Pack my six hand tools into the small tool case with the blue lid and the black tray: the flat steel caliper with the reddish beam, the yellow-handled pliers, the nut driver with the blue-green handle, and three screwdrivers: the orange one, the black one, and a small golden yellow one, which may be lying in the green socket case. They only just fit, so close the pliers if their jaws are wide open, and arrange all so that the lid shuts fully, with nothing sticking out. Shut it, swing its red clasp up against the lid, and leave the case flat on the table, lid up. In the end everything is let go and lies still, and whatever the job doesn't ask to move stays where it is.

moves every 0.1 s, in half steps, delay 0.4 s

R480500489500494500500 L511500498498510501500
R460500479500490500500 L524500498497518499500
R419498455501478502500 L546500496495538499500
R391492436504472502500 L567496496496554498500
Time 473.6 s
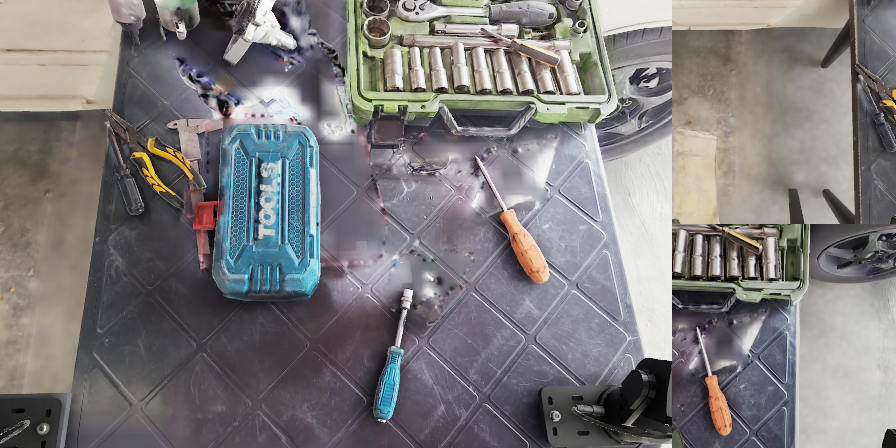C570 R601599323497587549600501504092 L385599316499587549600500502092

R378488425506470503500 L581488500500566496500
R379490426506472503500 L586480501506570494500
R383496429505476504500 L588478500511572491500
R387500431505480504500 L590478497513574490500
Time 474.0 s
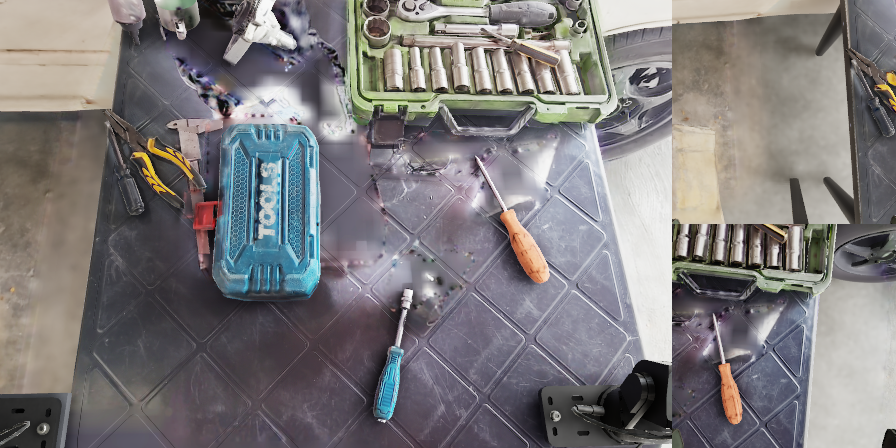C570 R591601319492588546599501515092 L388601315504590544600500493092

R389500432506482503500 L592478496515574487500
R391496436510484506500 L592478496517574486500
R390492441513486506500 L591478494521572484500
R391492443513488506500 L593480493522572483500
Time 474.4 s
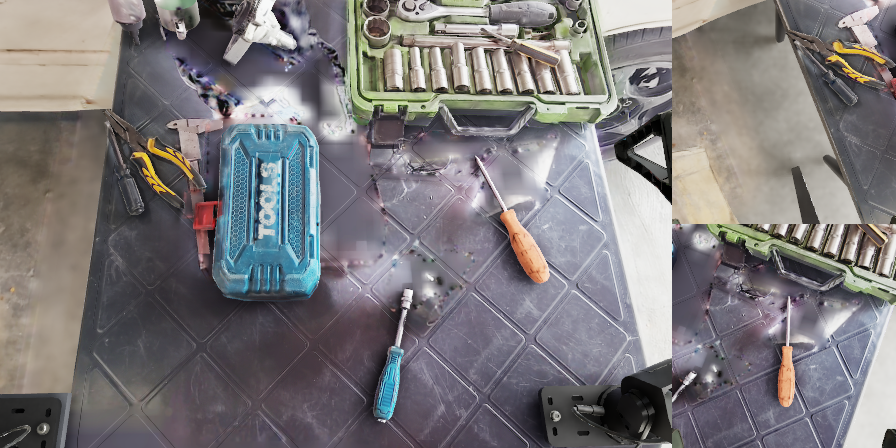C570 R564600304477587544590502543092 L402602314521591537590496457092

R400494454513492506500 L587482494522566483500
R407492463513494506500 L579488494520560482500
R434488478512498509500 L562492492514548485500
R451482487512500509500 L550494494513538486500
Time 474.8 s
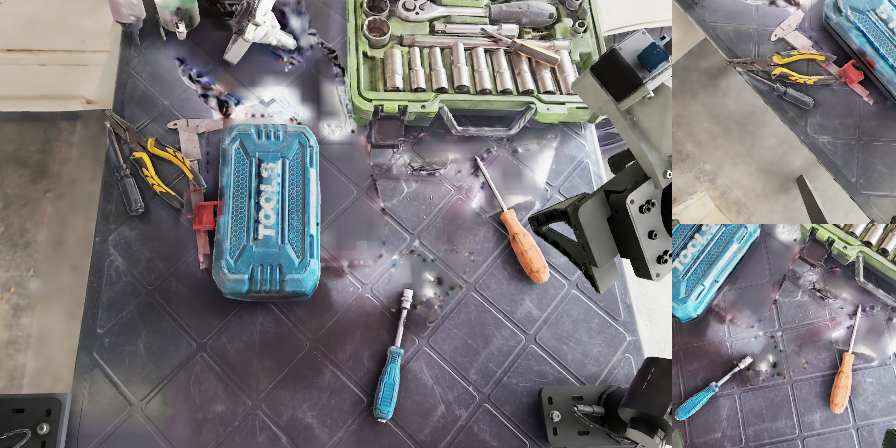C570 R546600292467585541580502560092 L413601313536588532573496432092

R475478496509504508500 L535494496509526488500
R486480504507506508500 L526494497506518490500
R492478507505506509500 L519494496502512492500
R494476506505506509500 L517494497502508492500
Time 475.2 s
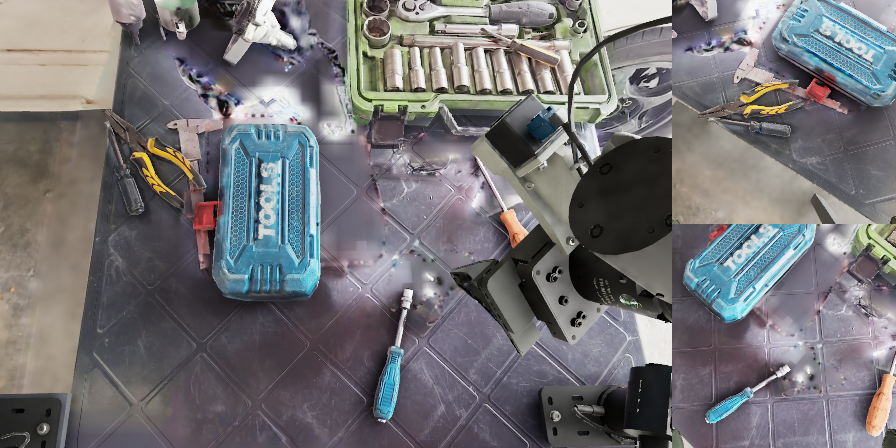C570 R531602284463583541574499568092 L422600313548583528552499415092

R494476506505504509500 L515496498502508492500
R494476506505504509500 L515496498500508493500
R493480504505502509500 L512496497501506495500
R495486503503502505500 L509496499
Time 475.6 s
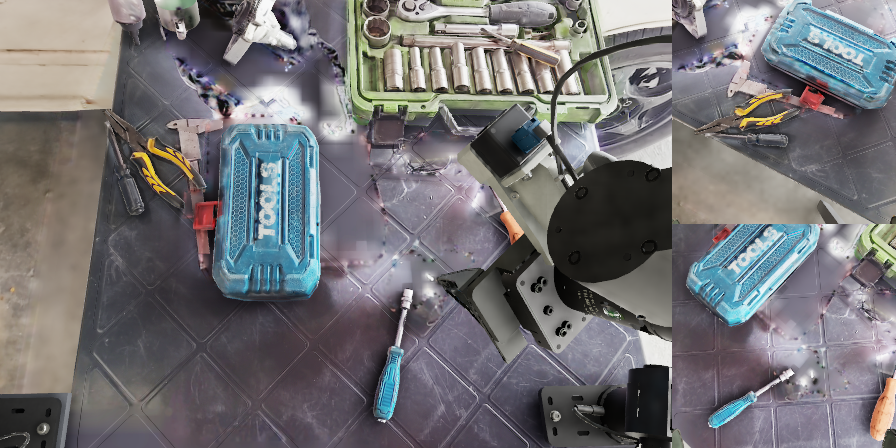C570 R529602283464583542574498567092 L424599312552581527547500412092

R498492501 L504498500
R500494500 L501498502
hold
hold
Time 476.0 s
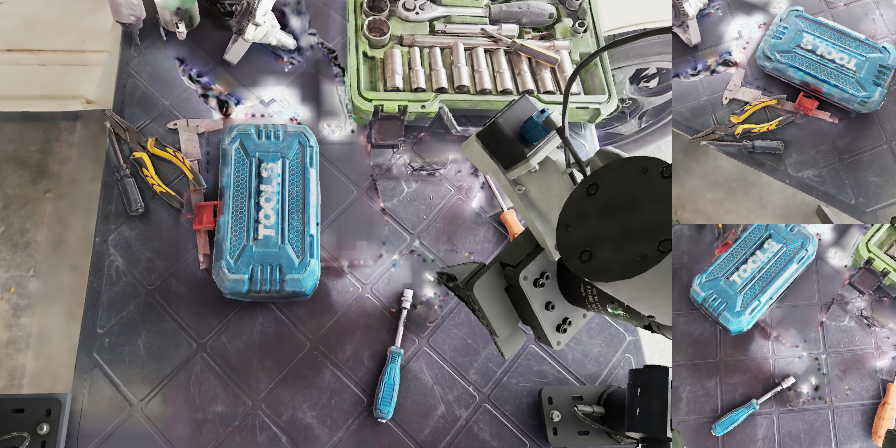C570 R528600284461581544575499566092 L426599312555580526544499410092

hold
hold
hold
hold
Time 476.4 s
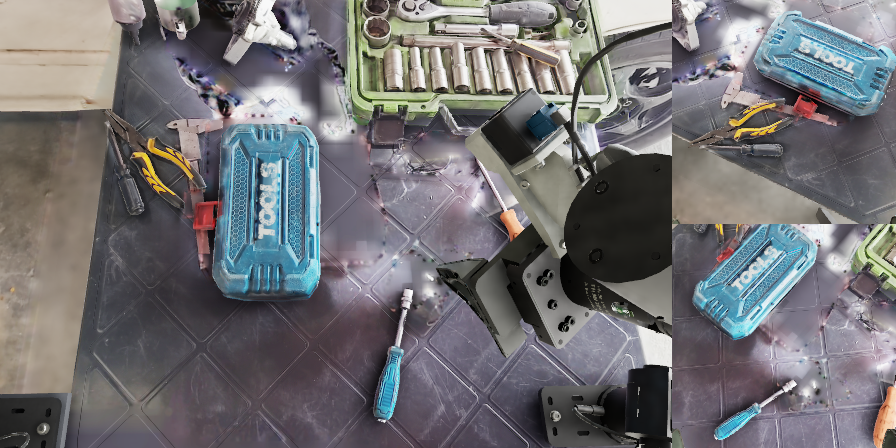C570 R528599284461580545575500566092 L426599312555579526544499410092

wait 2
R485520497499504498460 L507518500500504500461
R470538496497510499460 L515536503500506500461
R441576497495524499460 L532574500499514498482
R424614495492534493460 L544596496498520497500
R415638496491542489460 L549608488497524495500
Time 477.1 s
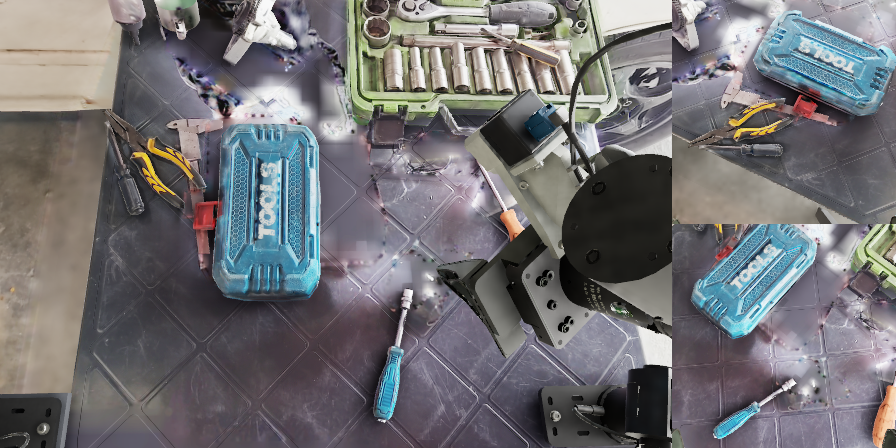C570 R528599284461581545575500566081 L427599313555579526544499410082

R417642497492546491479 L550610487499526494500
R420634497495550496500 L550608487498526492500
R421630499496550498500 L550608487499526491500
R419628500499550498500 L552612491497526490500
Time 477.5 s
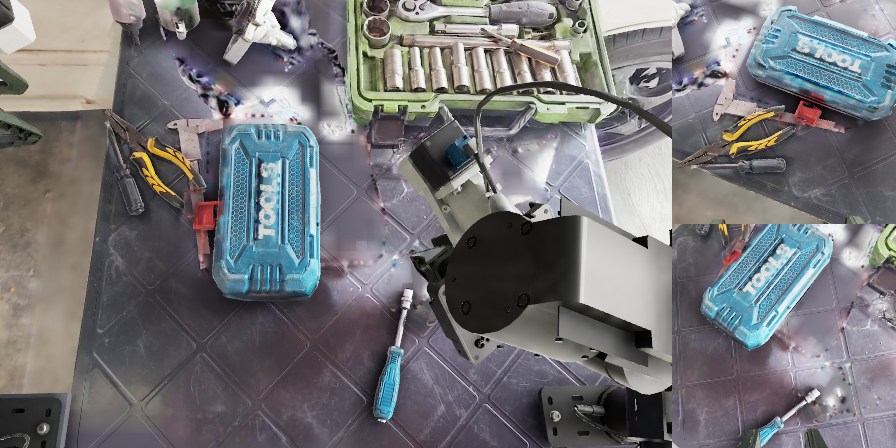C570 R516609282465582546580501559012 L432613316558579522536499407053

R412618500502550503500 L551622489493526492500
R405608499505550509500 L551622489493526492500
R403606500506550510500 L550620487495526491500
R415598500505546509500 L546608487495524491500
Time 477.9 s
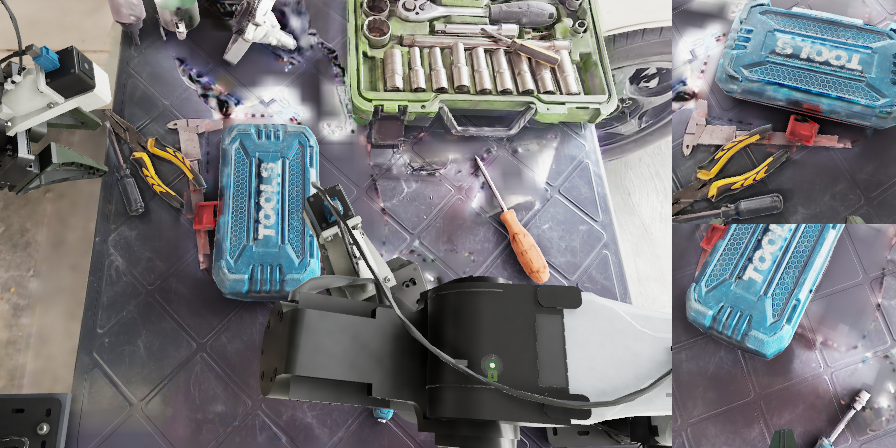C570 R499636280484586549592495538000 L442633317564575515521501402053

R427590501507542508500 L539598484493522492500
R446562503507532508500 L530572485494516494500
R460544502507526508500 L523552484494512494500
R480522505506516506500 L513528486497508495500
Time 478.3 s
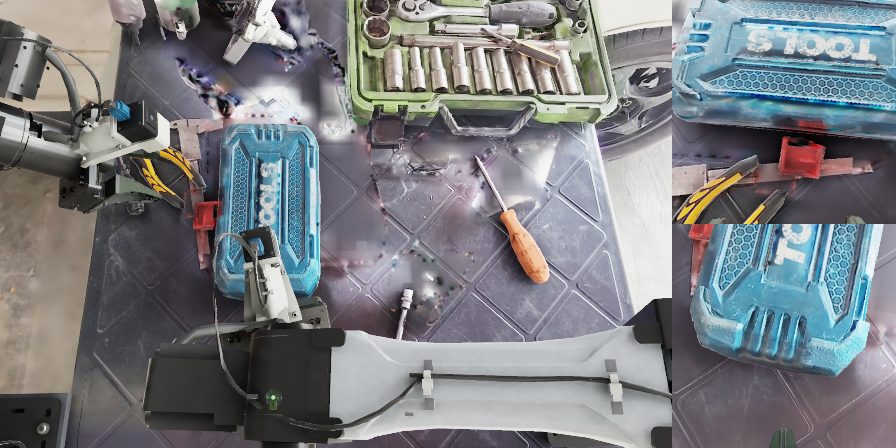C570 R484653279494585552598496519000 L450651318568573508510501400053

R490510506505510504500 L505514485496504498500
R501506506504506500500 L501508486
R501506506 L499506487
R503510505 L500506488
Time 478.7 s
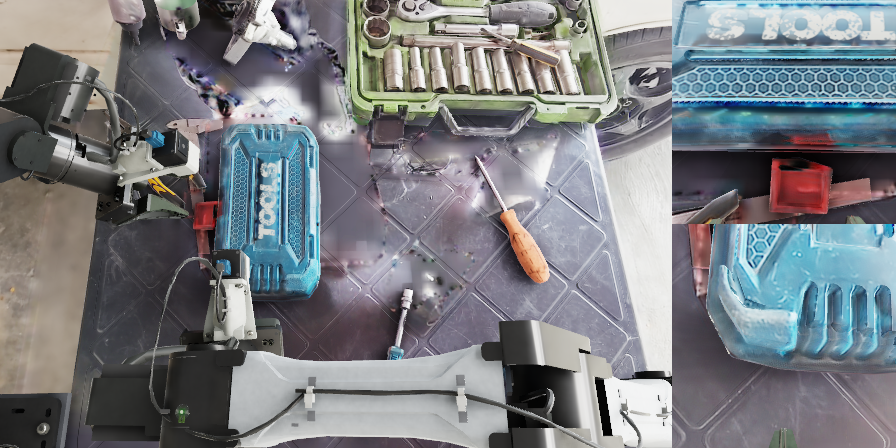C570 R475664278500584554600498503000 L455663318571571502502500400053

R503512505 L500506488
R505508504 L501504490
R504504502 L500504493
hold
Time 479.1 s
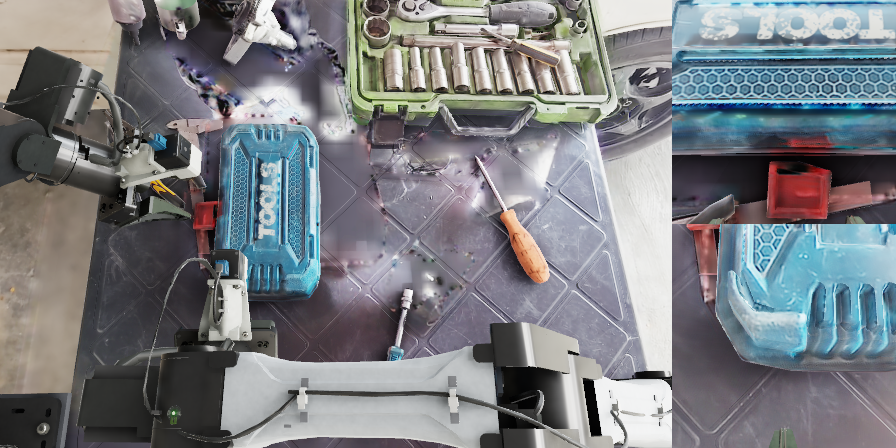C570 R474664278500584555600499500000 L455664318571571501501500400053

hold
hold
hold
R501512502496498500500 L503510501
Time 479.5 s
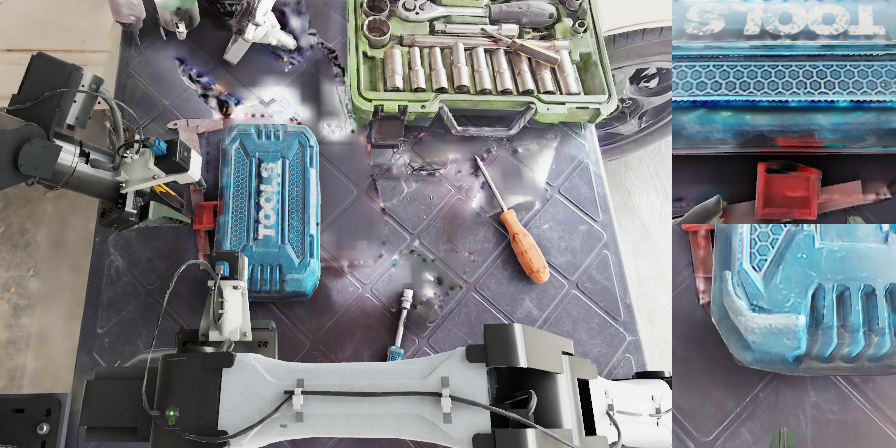C570 R475664279501583556600498500000 L456664316571570500501499400053

R501520502491498501500 L506522499
R505534504486498499500 L511536496
R510542506479498496500 L514548492
R510538510478498494500 L515544494494498501500
R510532517479498496500 L514538496492496502500
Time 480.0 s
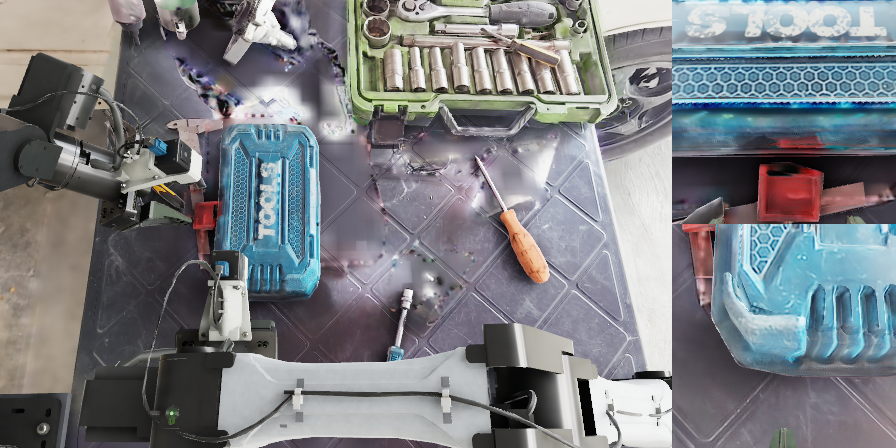C570 R474665279500583556600500500000 L456665317572570501500501400053

R509528516482498497500 L509526499495494503500
R511524512485498495500 L507520500495494503500
R509518508488498495500 L503516501495494503500
R508516507491498496500 L501516502496494505500
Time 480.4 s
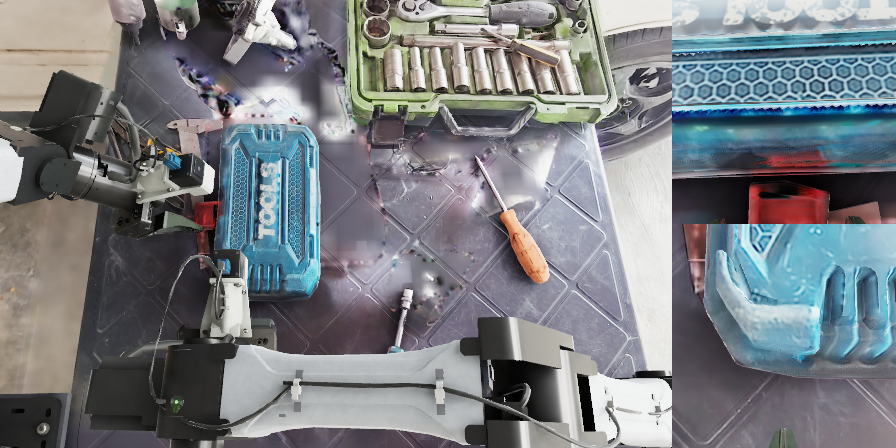C570 R474669279500586551600500500000 L459671316572569500498501400053

R507514505491498496500 L497512502496496505500
R507514505492498498500 L497510502496496505500
R507514505494498497500 L495510503496496505500
R507512505494498497500 L495508503498496504500
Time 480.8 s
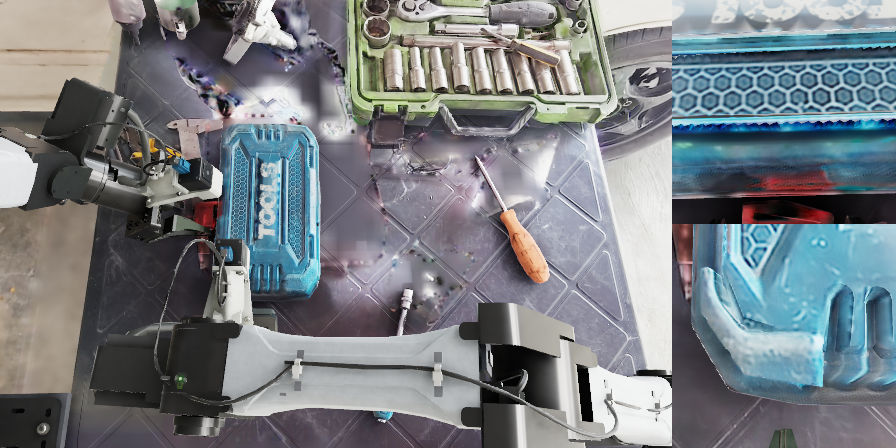C570 R474670281500588547600499500000 L461673316573568499499501400053

R507508505495500496500 L496506505498496504500
R505506501 L496504505
R503504498 L498502504
R502504499 L499500505
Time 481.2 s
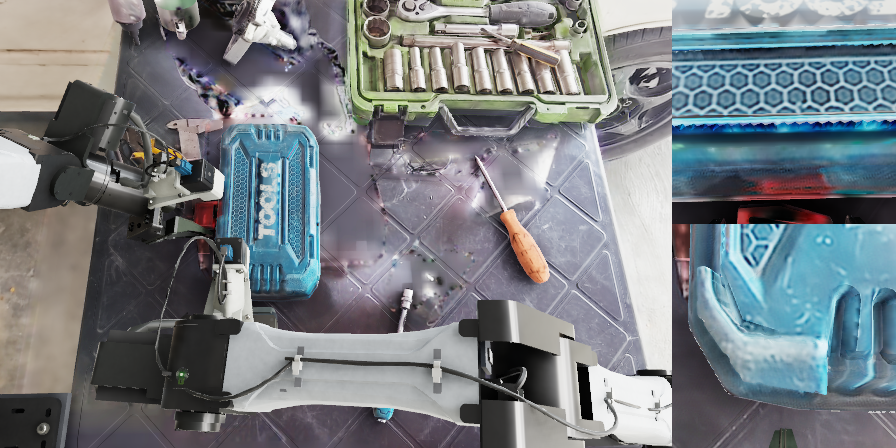C570 R474671281500589545600499501000 L461674316573569499499500400053

L500498504
L500498504
L500496504
L500496504
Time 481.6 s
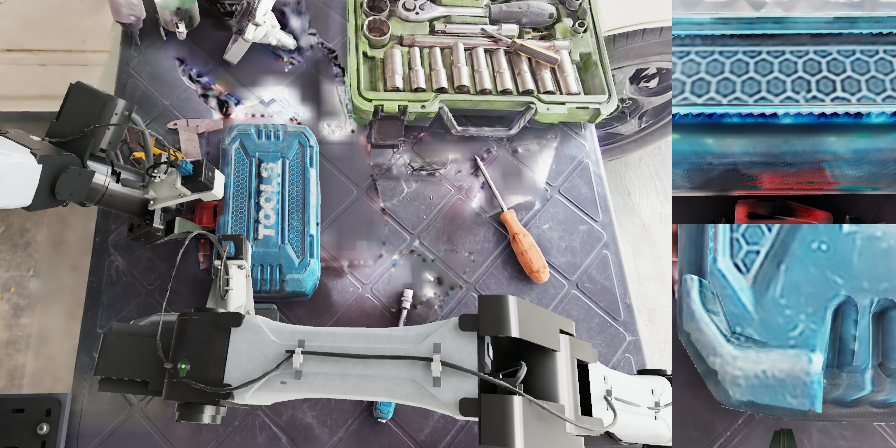C570 R474672282501590544600499501000 L461674315572570499500498400053

L502496503
L502496503
L502496503
L502496503502500499460
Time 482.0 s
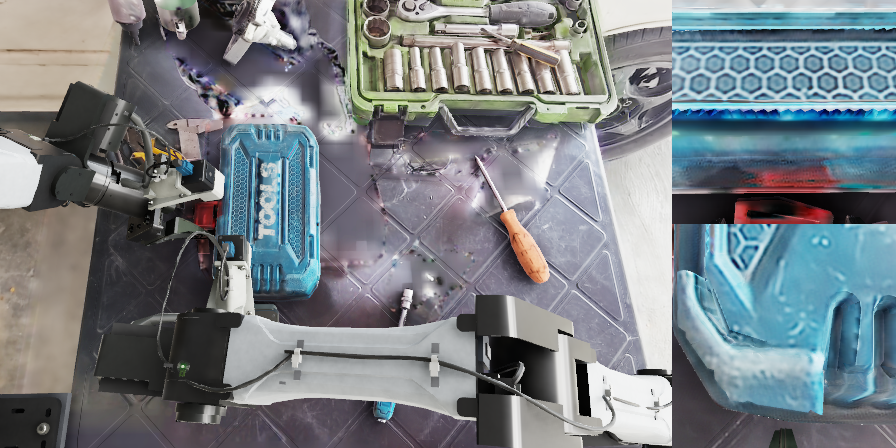C570 R475672281501590544600498501000 L461675315571570499500498400053

L502496503502500499460
L504496502502500499461
L502496503502500499461
L502496503502500499461
R499496510 L501496502
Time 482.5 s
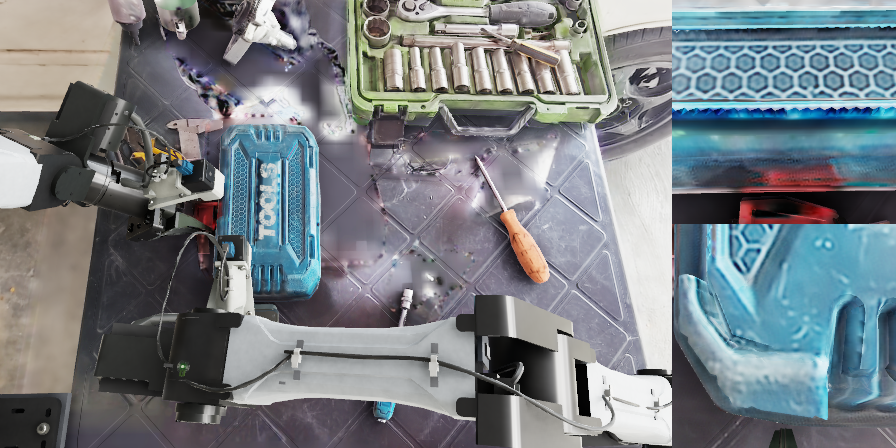C570 R475672281501590544600498501000 L461675316571570499500498400040

R497494515 L501496502
R497494523 L501496502
R495494519 L501496502
R491490517 L503496501
R488486516 L502496499
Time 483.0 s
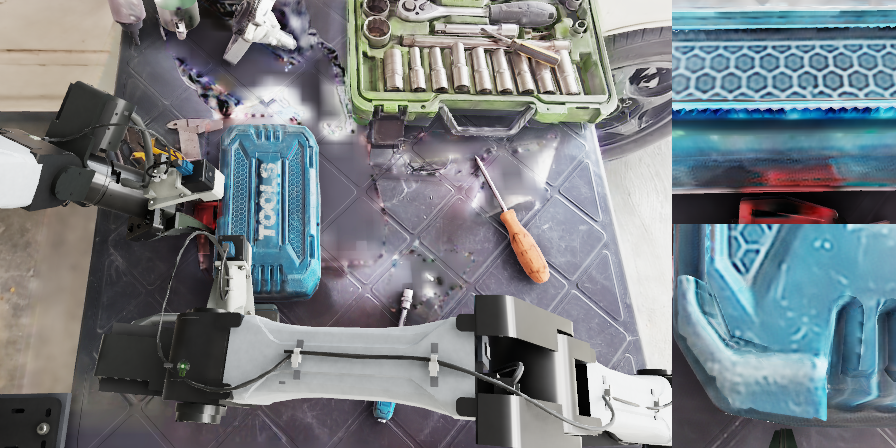C570 R475672282502590544600498501000 L461675316571570499500498400040

R486484520 L501498497
R487482521501500506500 L500498496
R487482521501500506500 L501498495
R489482520503500505500 L501498495
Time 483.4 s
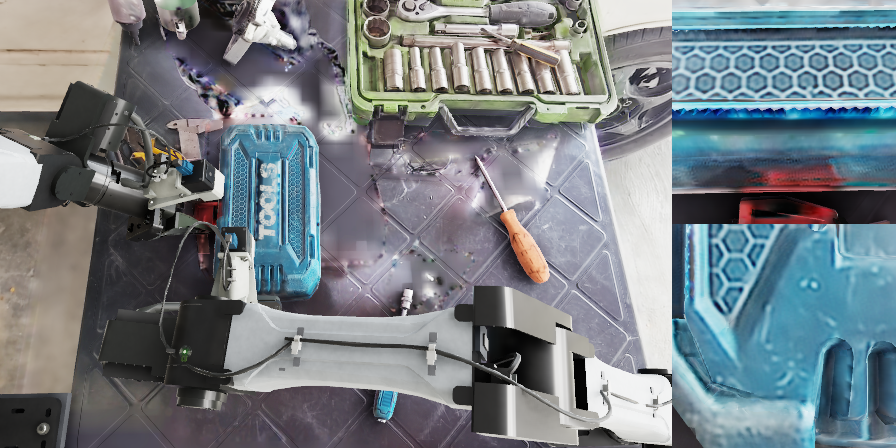C570 R476673284503590543600496501000 L461675316571570499500498400040

R489482520504502507500 L500498493
R488482519504502507500 L500498493
R489482518504502507500 L500498493
R489482518504502507500 L500498493
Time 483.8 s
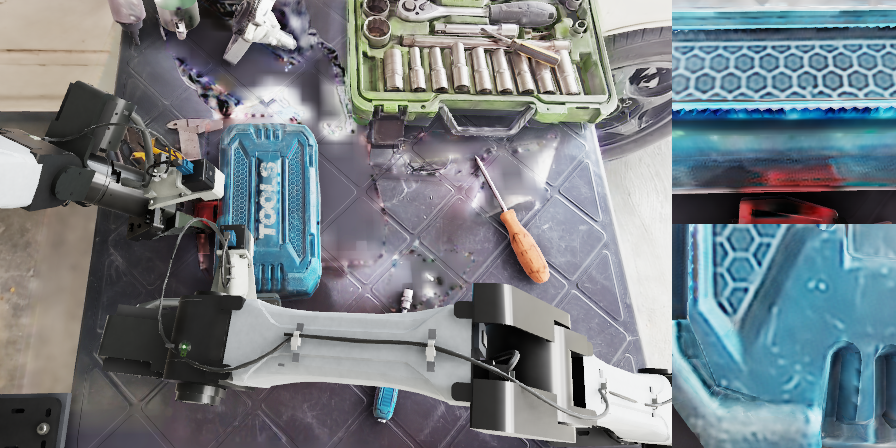C570 R476673284503591542600495502000 L461675316571570500501499400040

R489482518506502506500 L500498493
R490482515506502506500 L499498491
R492484514506500506500 L499498491
R496488514506500503500 L499498491
R498488513505500501500 L502498492
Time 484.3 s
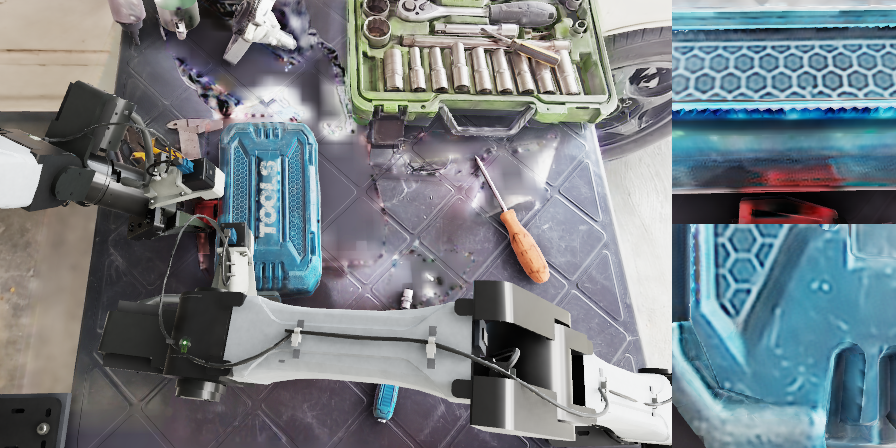C570 R475673285503591541600496502000 L461675316571570500502499400040

R503490512 L502498492
R502490511 L502498492
R502490511 L502498492
R502490511 L502498492
